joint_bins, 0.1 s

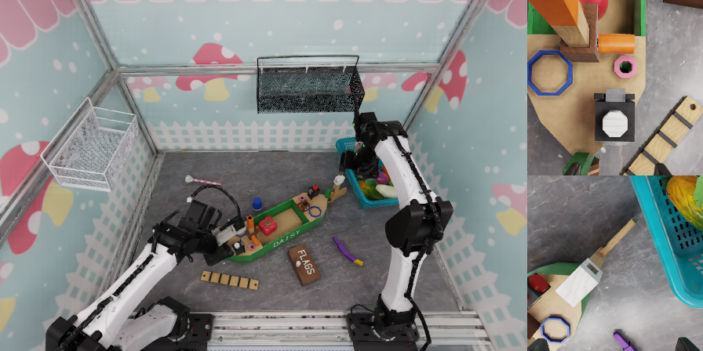R joints 7 117 125 -85 1 21, 425 -257 217, 22 0 -98, -24 -97 -6, 74. L joints -25 59 46 -52 17 32, 194 161 145, 25 -44 -86, -87 -50 0, 42. Camera -118 47 886, 63 0 -78, 0 -100 0

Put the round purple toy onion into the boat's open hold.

123 131 133 128 130 128 202 128 128 128 128 128 128 115
